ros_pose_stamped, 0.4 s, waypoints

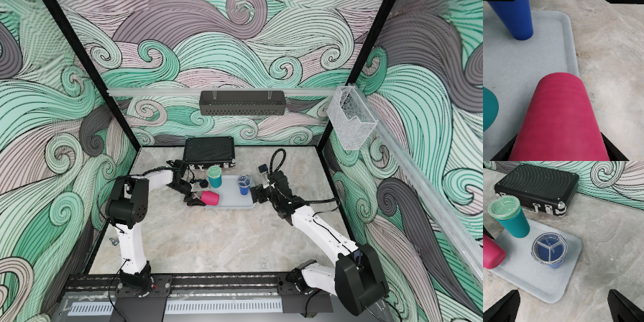R 342 -148 182, 74 33 -58, 41 -91 0, 88. L 359 109 50, -8 -73 -68, -100 8 3, 74. Camera -122 -56 898, 64 -2 -77, -1 -100 1
right_pose: {position: {x: 0.3424, y: -0.1480, z: 0.1820}, orientation: {x: -0.870, y: -0.188, z: -0.447, w: 0.095}}
right_gripper: {position: 0.0885}
left_pose: {position: {x: 0.3594, y: 0.1089, z: 0.0496}, orientation: {x: 0.626, y: -0.669, z: 0.260, w: 0.304}}
left_gripper: {position: 0.0738}

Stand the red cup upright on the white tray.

right_pose: {position: {x: 0.3423, y: -0.1479, z: 0.1819}, orientation: {x: -0.869, y: -0.188, z: -0.447, w: 0.096}}
right_gripper: {position: 0.0892}
left_pose: {position: {x: 0.3269, y: 0.1268, z: 0.0962}, orientation: {x: 0.582, y: -0.752, z: 0.219, w: 0.218}}
left_gripper: {position: 0.0668}
